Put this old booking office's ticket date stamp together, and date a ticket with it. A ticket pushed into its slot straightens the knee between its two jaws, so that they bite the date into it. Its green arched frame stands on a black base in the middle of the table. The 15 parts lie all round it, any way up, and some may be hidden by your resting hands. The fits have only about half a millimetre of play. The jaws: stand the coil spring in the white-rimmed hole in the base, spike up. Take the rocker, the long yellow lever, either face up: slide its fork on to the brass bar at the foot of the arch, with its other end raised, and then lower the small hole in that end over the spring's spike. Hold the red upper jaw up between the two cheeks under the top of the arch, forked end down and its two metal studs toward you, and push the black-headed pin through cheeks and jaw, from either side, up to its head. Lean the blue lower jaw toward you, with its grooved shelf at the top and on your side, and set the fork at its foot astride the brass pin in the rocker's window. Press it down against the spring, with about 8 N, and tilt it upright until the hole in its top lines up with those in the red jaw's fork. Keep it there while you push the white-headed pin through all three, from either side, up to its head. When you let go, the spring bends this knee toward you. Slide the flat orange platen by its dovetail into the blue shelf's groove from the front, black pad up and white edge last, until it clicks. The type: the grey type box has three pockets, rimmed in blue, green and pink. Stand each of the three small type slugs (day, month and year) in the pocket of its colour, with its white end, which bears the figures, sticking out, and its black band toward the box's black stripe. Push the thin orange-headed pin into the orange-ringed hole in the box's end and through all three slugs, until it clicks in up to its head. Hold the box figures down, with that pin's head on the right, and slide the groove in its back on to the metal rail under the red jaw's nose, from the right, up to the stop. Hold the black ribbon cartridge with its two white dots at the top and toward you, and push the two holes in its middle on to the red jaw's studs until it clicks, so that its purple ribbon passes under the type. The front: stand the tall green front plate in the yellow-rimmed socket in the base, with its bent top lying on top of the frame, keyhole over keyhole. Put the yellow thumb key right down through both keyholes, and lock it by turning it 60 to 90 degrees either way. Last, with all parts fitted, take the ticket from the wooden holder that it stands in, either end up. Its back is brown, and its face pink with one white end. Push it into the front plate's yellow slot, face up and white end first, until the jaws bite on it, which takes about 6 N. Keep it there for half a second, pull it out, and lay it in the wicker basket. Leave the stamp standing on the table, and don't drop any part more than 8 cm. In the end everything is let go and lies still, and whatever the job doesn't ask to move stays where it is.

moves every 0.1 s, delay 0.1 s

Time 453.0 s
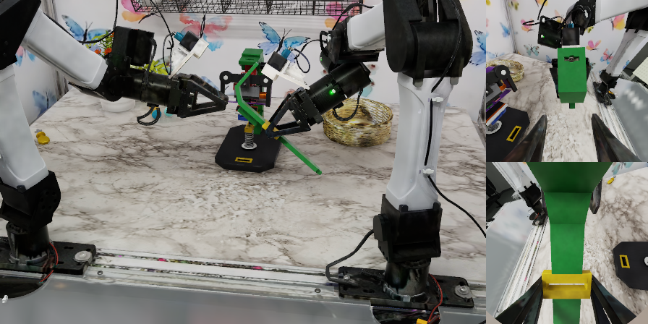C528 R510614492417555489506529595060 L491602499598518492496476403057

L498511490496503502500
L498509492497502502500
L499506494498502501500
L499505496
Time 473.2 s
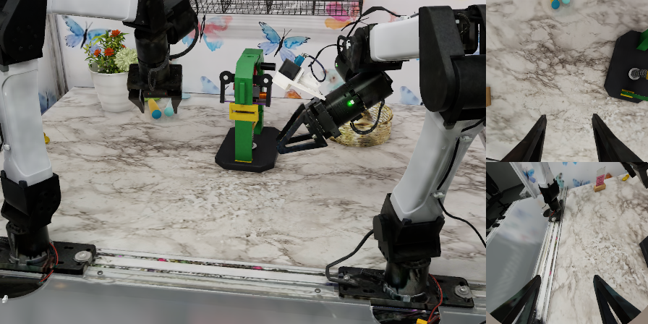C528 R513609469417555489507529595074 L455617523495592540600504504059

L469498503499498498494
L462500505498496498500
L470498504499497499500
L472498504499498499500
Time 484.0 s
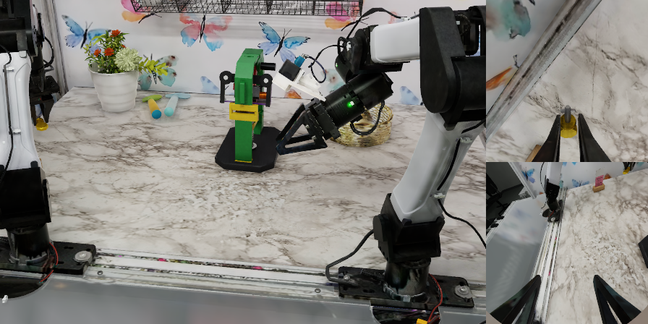C528 R513610469417554491508527596074 L380640559492598516584498555021

R497486517514509508500 L543480481493499485490
R496487520514510508495 L545478479493499485490
R495487522515510508495 L545473478494498485490
R494487522515509508500 L544470479495498486490
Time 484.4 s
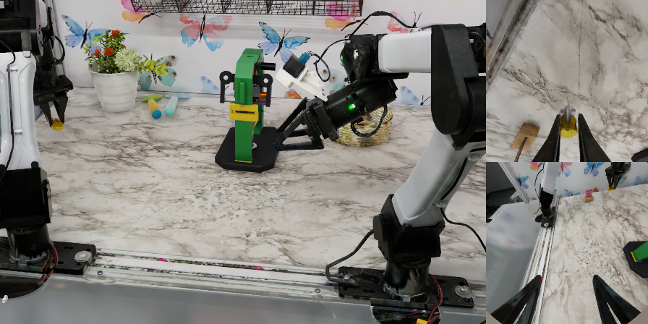C528 R513608471414550504514517598071 L391638554503600507583493555021

R493486523515509508495 L545470479495498486490
R493486524515509507495 L545473478494498486490
R493486524516509507500 L545475477494498486490
R493486525516510506494 L545476477494497486490
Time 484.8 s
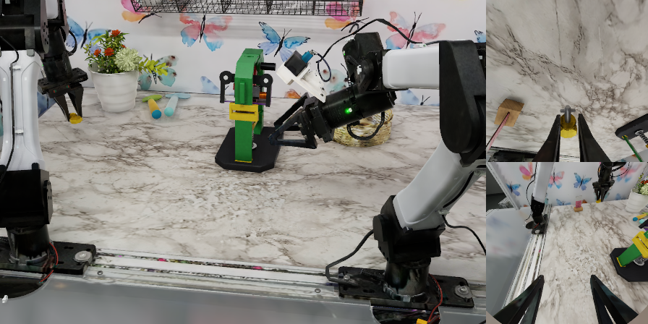C528 R511606475411543515521509597066 L404632548514599501582488556021

R494486526517510506494 L545476475494497487490
R494484527517511506500 L545478473493497487490
R494484528518511506495 L545480472492498487490
R494483528518511507495 L545480472491497486490
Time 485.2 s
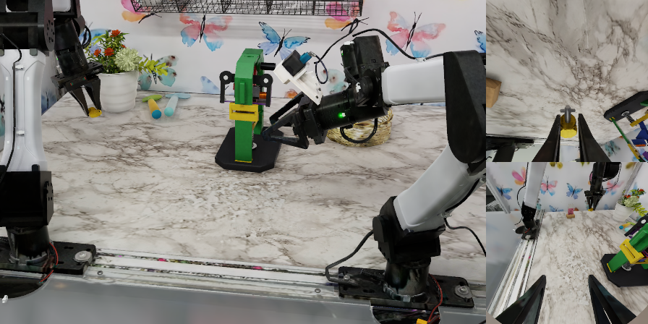C528 R509606479410537525527500596059 L417626543524597496580483557021

R494482527518512507500 L544481473491497487490
R495481527518512507500 L545480472491497487490
R494480527519512507500 L545480471491497487490
R495480527519512508500 L544480471491497486490
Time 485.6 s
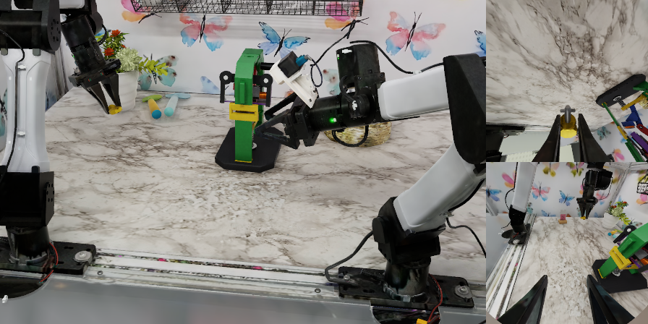C528 R506605483411530534533492594055 L430622537533594490578479559021

R495480527518513508500 L544480472491497486490
R495479526519513508500 L544480472491497486490
R496476526519513509500 L544480473491497487490
R496476525519513509500 L545480472491497486490
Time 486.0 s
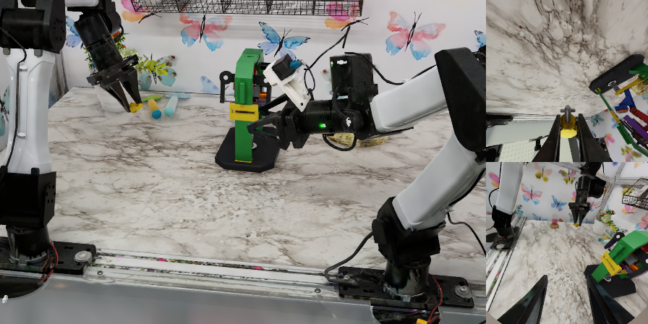C528 R503606488412523543540484590055 L443618530542590485576475560021

R497475524519513510500 L545479473491496486490
R497474522520513510500 L544479474491496486490
R499473520519512510500 L545479476491496486490
R501472518518512509500 L545480477491496485490
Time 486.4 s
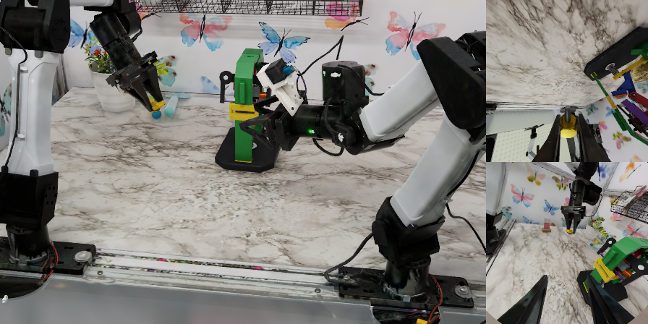C528 R500606492415515550546477585055 L456615523550584479573473563021

R502472516516511509500 L545480478491497485490
R502474513514510508500 L545480478491497484490
R502477512512508507500 L546479479491497483490
R502479511510507507500 L545479478491496483490
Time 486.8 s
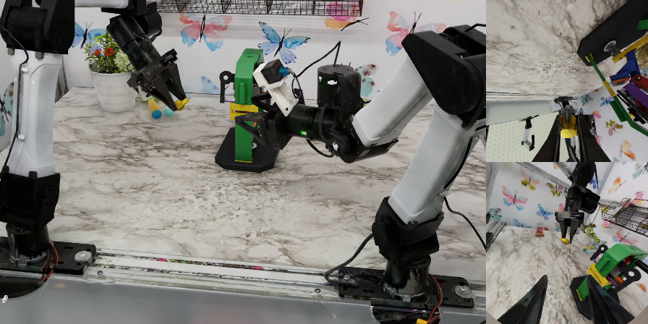C528 R499604495417507556552471581055 L469612516558577473570471566021

R504480509509506506500 L545478479490496482490
R504481507508506505500 L543478481490496482490
R504481506507505505500 L539479484491497483490
R504482505506505505500 L533481487492497484490
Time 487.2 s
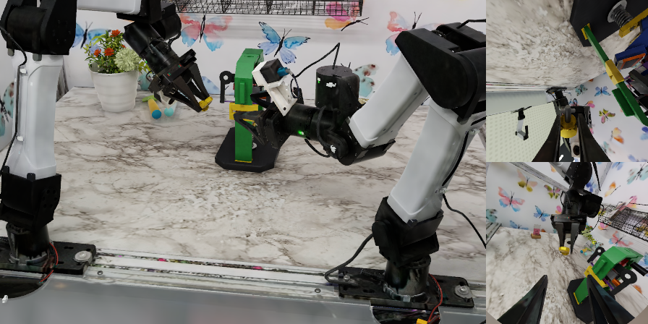C528 R499603496418504557554470579055 L481609510567567469565468569021

R504483505506505504500 L528482489493498485490
R504485504505504504500 L523482491493498486490
R503488503504503503500 L520483493494499487490
R502491501503501502500 L517484493495500488490
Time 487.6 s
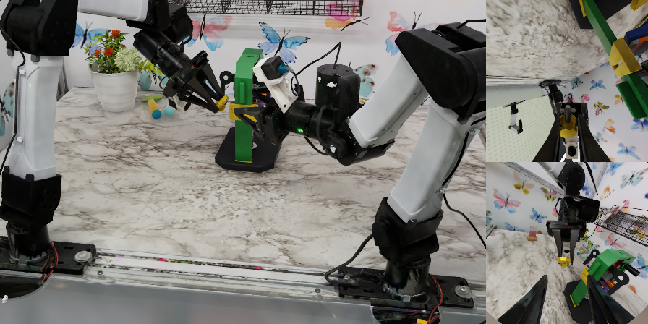C528 R499601497420500560557468576055 L488608507573559467560467573021

R501495500 L514484493495500489490
R500497500 L513485492496500490490
R500499500 L512485492497500491490
L512485492497501492490
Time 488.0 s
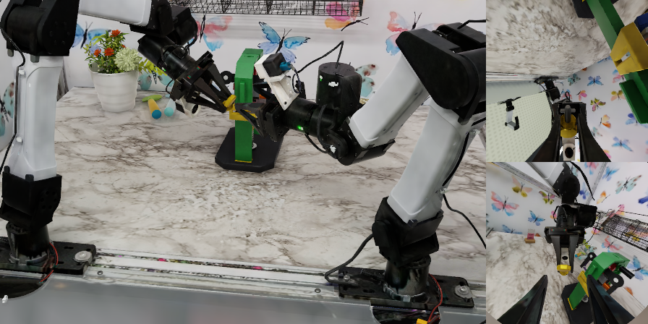C528 R499599498421498561558467575055 L492607505576555466557467575021

L510485494498501493490
L507486495498501493490
L505487496498501494490
L503488495498501494490
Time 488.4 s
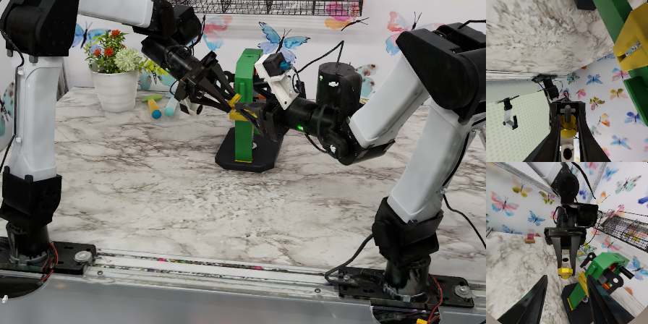C528 R500599498421497561558467575055 L494607505577553466556466575021

L503488495498502494490
L503488495499502494490
L502490496499502495490
L501492497500501497490
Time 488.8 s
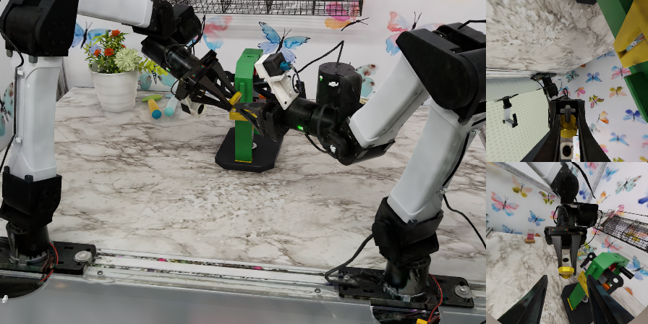C528 R500599498421497561558467575055 L495605504579551465556466575021

L501496498
hold
hold
hold
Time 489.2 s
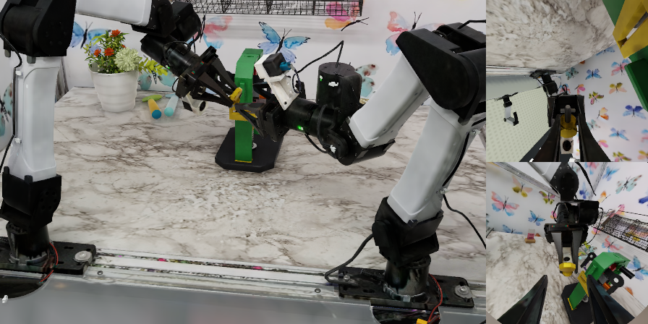C528 R499599498420498561558467575055 L495603504580549464556464575021

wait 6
R497499502
R495499504500501500500
R492499507
R491501508
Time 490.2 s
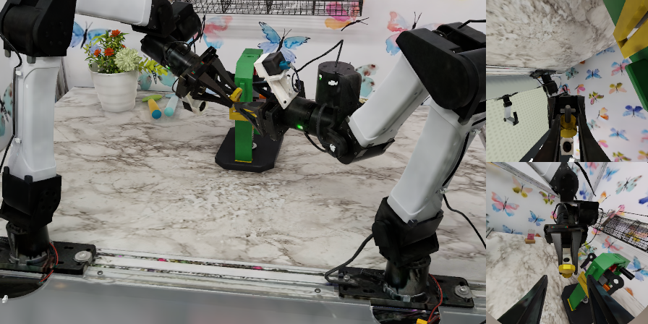C528 R499598498420497560558467575055 L495603503580549464556464575021

R493503507
R494502507
R494501507
R494500506
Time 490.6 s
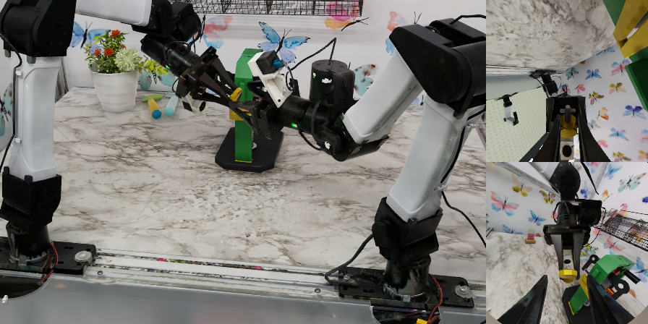C528 R497599499420499560557468575055 L495603503580549464556464575021

R495499506
R495499506
R496499505
R497499504
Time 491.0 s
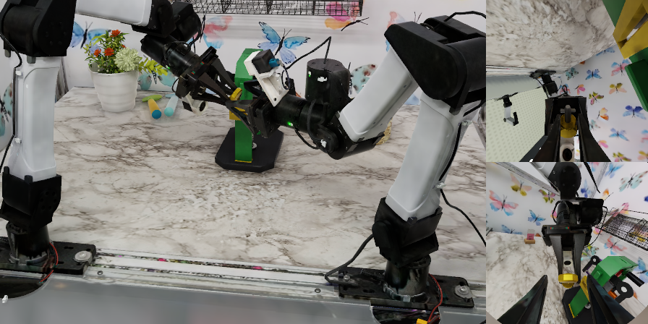C528 R495599501420499560557468576055 L495603504580549464556464575021

R498498502
R499498502
R499499502
R499499502
R499499502
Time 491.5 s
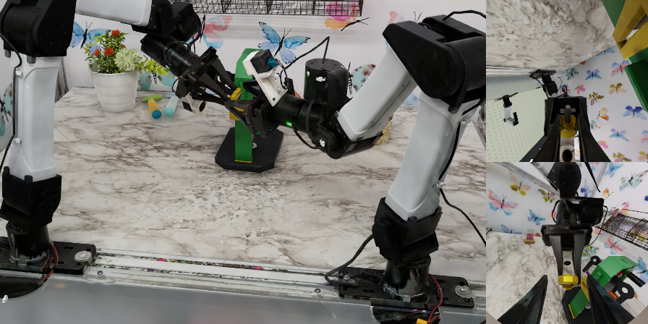C528 R495599501420499560557468575055 L495603504580549464556464575021

R499498501
R500497501
R500498500
hold
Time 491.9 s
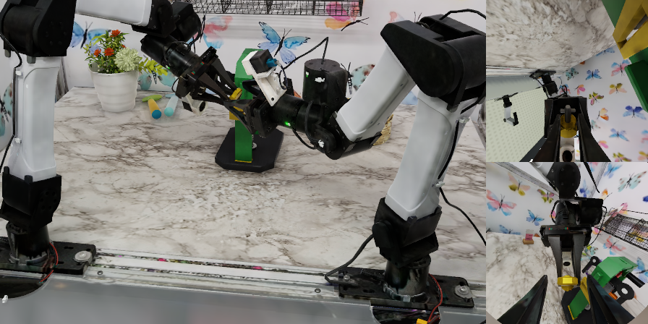C528 R494599501421498561558468575055 L495603504580549464556464575021

hold
hold
hold
R500501500500500500460
R500501500500500500460
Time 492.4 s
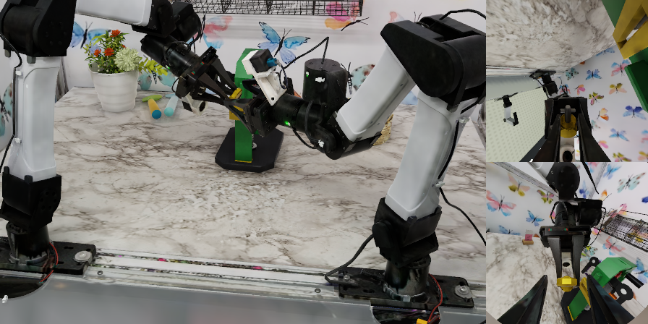C528 R494598502421498561558468574046 L495603504580549464556464575021

R500501500500500500479
R500501500500500500491
R500501500500500500491
R500501500500500500491
L500500500499500500516
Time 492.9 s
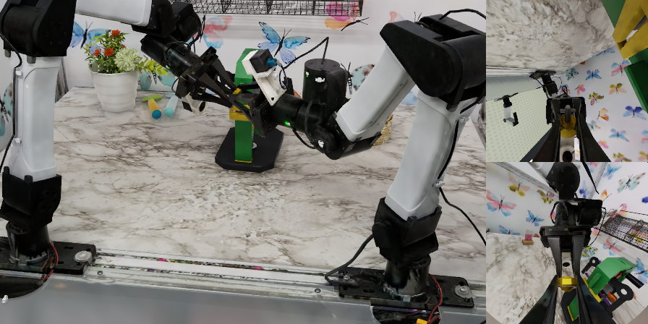C528 R494598502421498561558467574025 L495604504580549464556464575021

L500500500499500500516
L500500500499500500512
hold
hold
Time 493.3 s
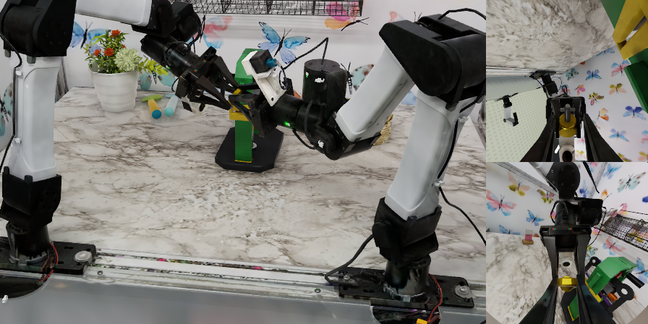C528 R494599502421498561558468574025 L495604504579549464556464575035

hold
L497498502
L495497504
L492494505
L492491506
L490489507
L490490507502500498500
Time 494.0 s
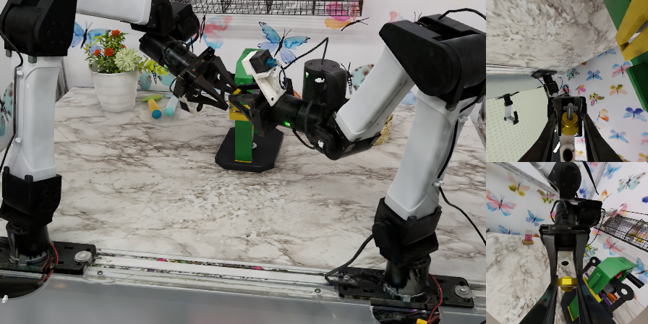C528 R494599502421498561558468574025 L493603504579550464556466575035

L491491506
L491491506
L493491506
L494493505
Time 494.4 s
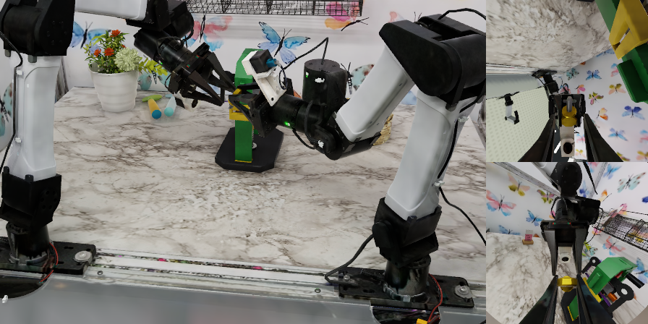C528 R494599502421498561558468574025 L491602505579550464556466575035

L496495503
L498495503
L498495503
L499495504
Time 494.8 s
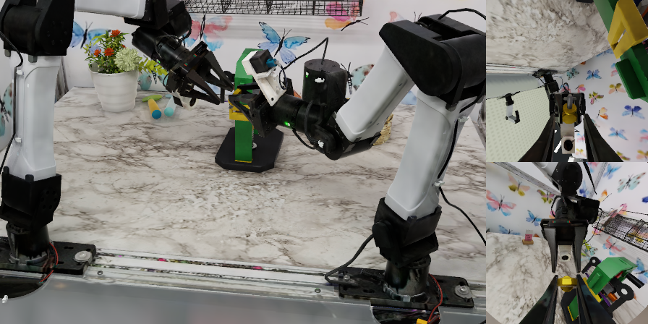C528 R494599502421498561558468574025 L490601505579550464556466575035

L499495503
L499497502
hold
hold
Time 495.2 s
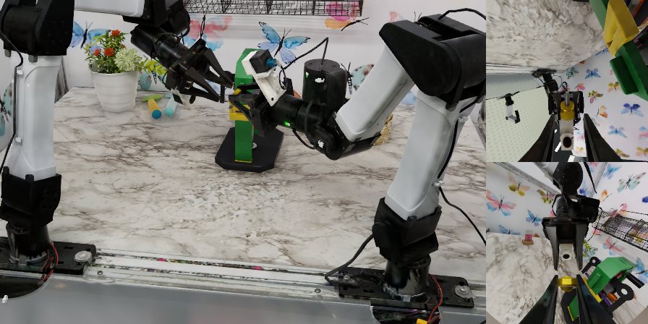C528 R494599502421498561558468574025 L490600506579549464556464575035

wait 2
L500497492
L500495484
L497495471
L493495460
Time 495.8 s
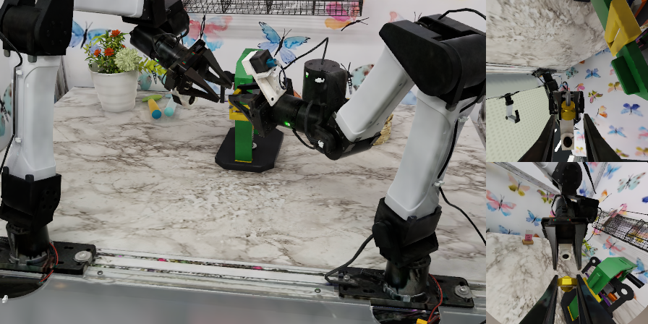C528 R494599502421498561558468574025 L489601505580549464556465575035

L494497461
L496501469
L500503487
L504504498
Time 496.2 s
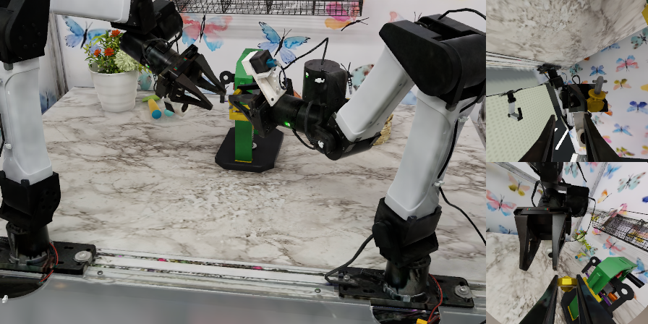C528 R494599502421498561558468574025 L487600494580548463556465575035

R501494503498504501490 L504501502
R501489506496508501490 L503502501
R502481513492513502490 L503502500
R503477521488518503490 L503502500
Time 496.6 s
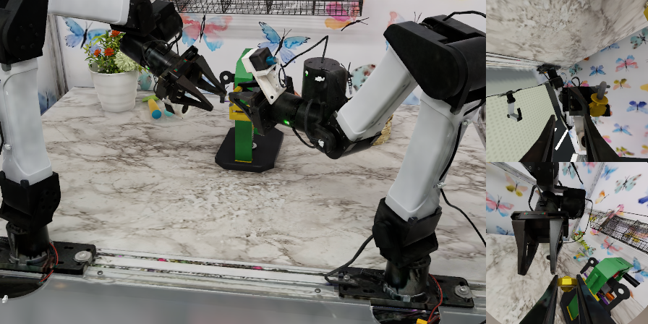C528 R495597501423497564561468572025 L487600494580548464555465575035

R505475529485522503490 L503502500
R507480532483524503490 L503502500
R509487534481525502490 L502502500
R511491535480525501490 L501502500
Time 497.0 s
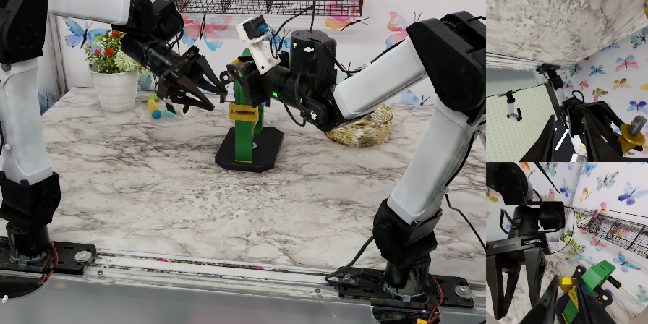C528 R494585508436499577575477562025 L488600494580548464555464575035

R511492535480525501490 L500502501
R511494536481525501490
R510500535480524501490
R511502534480524501490
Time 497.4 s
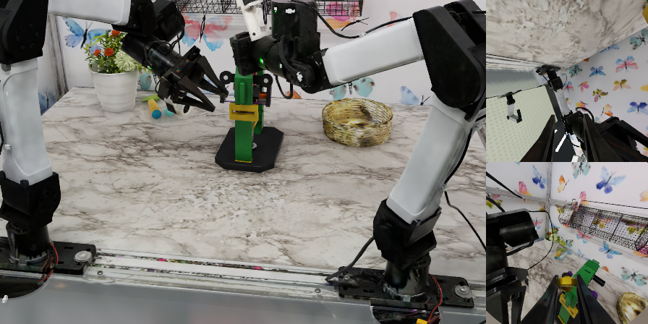C528 R496577518454508589588487546025 L488600494580549465555464575035

R511502533481524501490
R511502531482524501490
R511505529482524501490
R511508527482524501490
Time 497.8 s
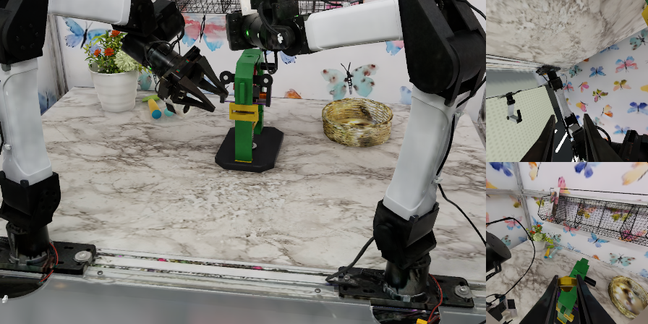C528 R498573528474520595596495527025 L488600494580549465555464575035

R511512525482525501490
R511514522483524501490
R510516513486518500490
R511518509486517500490
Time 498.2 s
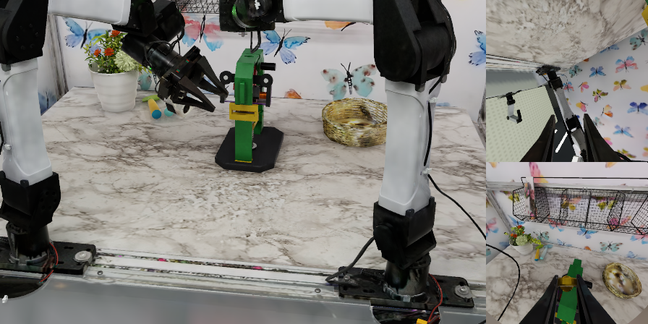C528 R499571537494531595600501506025 L488600494580549465555464575035

R510518507487517500490
R508514509489516500490
R507517507489515500490
R508519504489514499490
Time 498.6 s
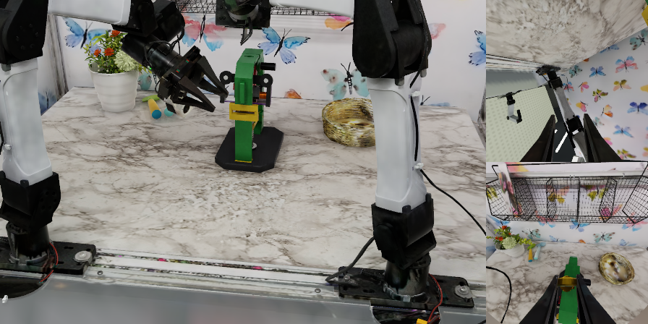C528 R500573541506540592600503492025 L488600494580549465555464575035

R507517502491512499490
R508517501492510498490
R508517501493508498490
R507513502495507498490
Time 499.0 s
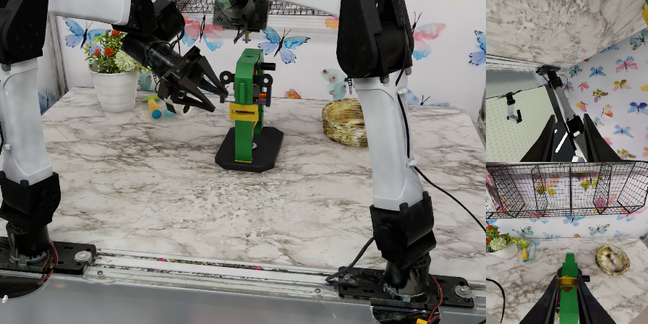C528 R501576542514546588598504483025 L488600494580549465555464575035

R506511502496505498490
R506508501497504497490
R505506502498503497490
R505505502498503498490
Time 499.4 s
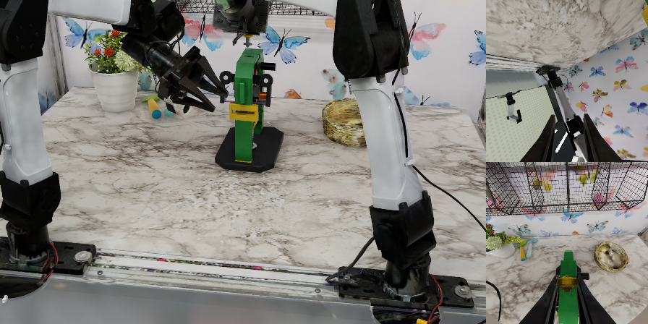C528 R502578542516548586598503480025 L488600494580549465555464575035

R504505502498503498490
R504505502499503498490
R503504501
R502503500
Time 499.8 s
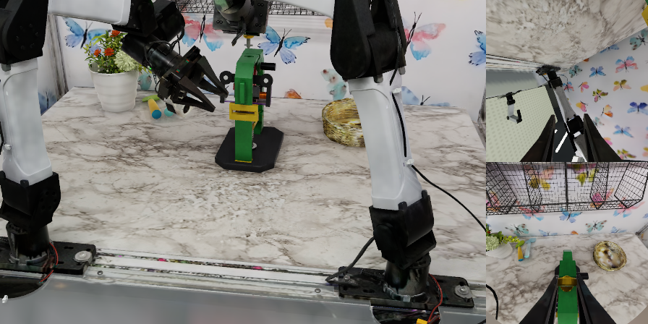C528 R502578542518548586598502479025 L488600494580549465555464575035

hold
hold
hold
hold
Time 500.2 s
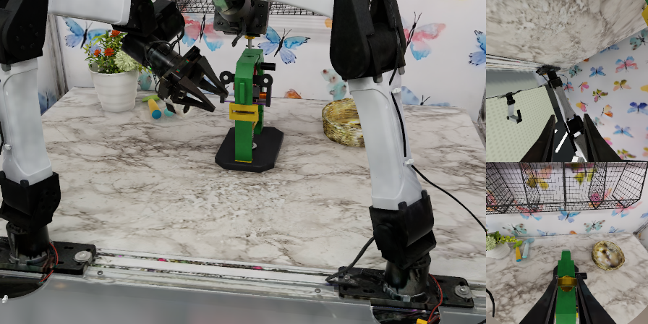C528 R503579542519548585597501477025 L488600494580549465555464575035

R499502500
R498504500
R499506500
R499508500500499500490
R499508500
R499505500
R498500500
R499500500
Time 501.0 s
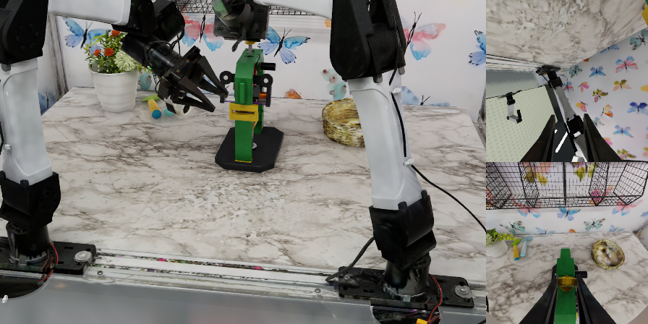C528 R503581542520549585597500477025 L488600494580549465555464575035

hold
R499501500
R499499500
hold
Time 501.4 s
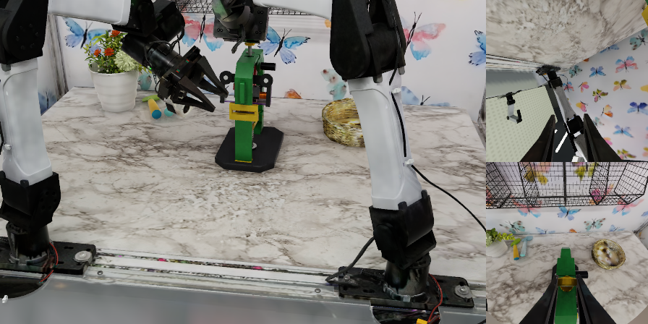C528 R503582542520549585597500477025 L488600494580549465555464575035

R500499499
R500500499
hold
R499497499
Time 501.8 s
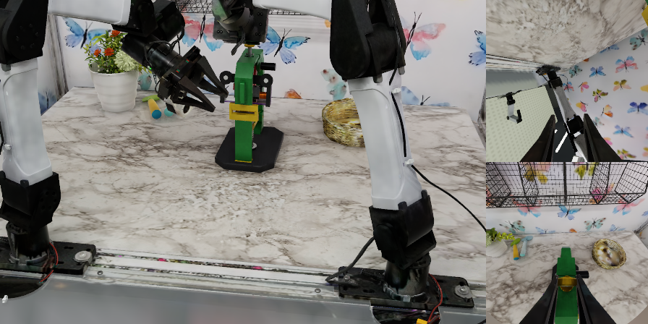C528 R503583542520549585597500477025 L488600494580549465555464575035

R499494499
R500494499
R500494499
R500494499
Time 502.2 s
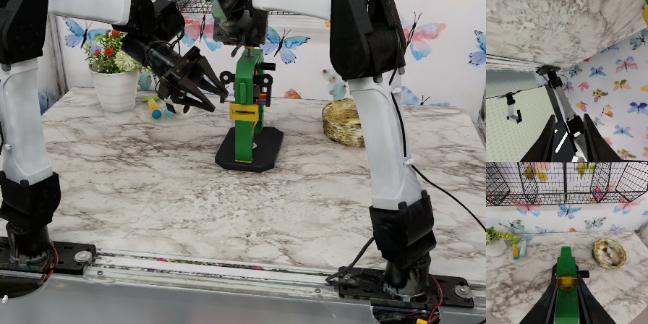C528 R502584542520549585597500477025 L488600494580549465555464575035

R500495499
R500495499
R500496499
hold
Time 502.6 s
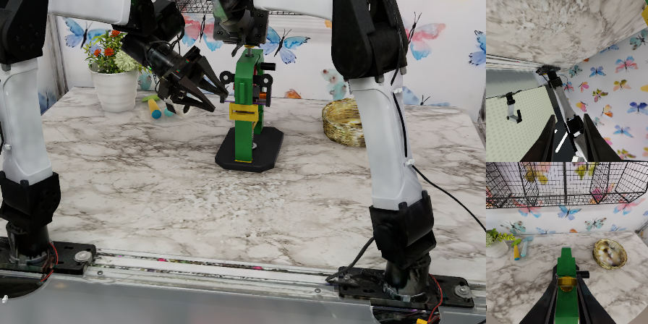C528 R503583542519548586597501478025 L488600494580549465555464575035

R500502499
R499505499
R500506499
R500506500
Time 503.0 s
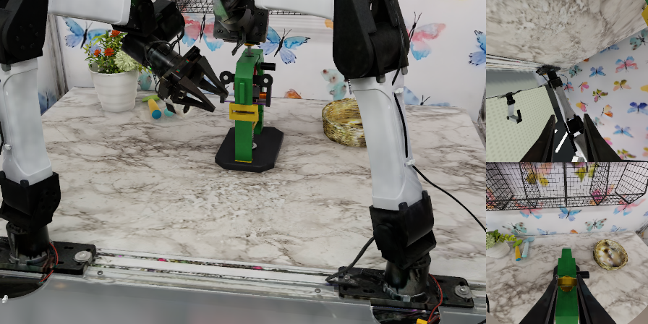C528 R502583542518548586598502478025 L488600494580549465555464575035

R500505500
R500504501
R500504500
R500504500
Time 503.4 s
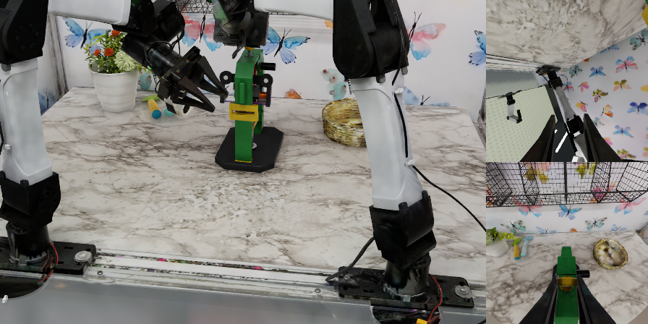C528 R502585542519549585598501478025 L488600494580549465555464575035

hold
hold
R500498500
R500498500
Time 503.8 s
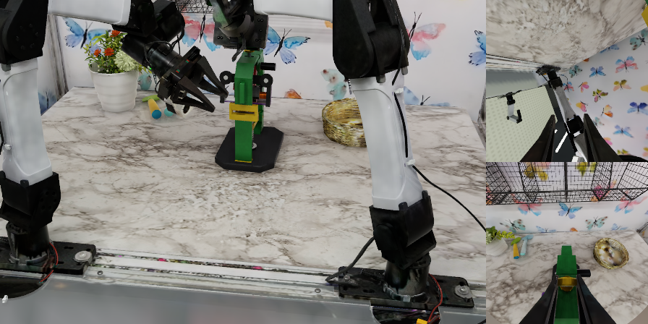C528 R502586542519549585598501478025 L488600494580549465555464575035

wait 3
R500500500
R500501500
R500502500
R500503500
R500503501
R501504501
R500504501
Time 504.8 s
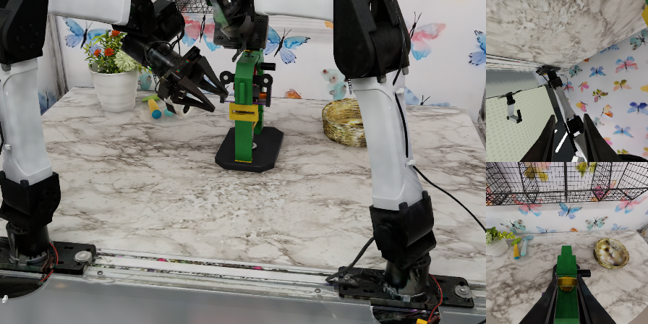C528 R502586542518548586598501478025 L488600494580549465555464575035

R500505500
R500504500
R500504500
R500503501
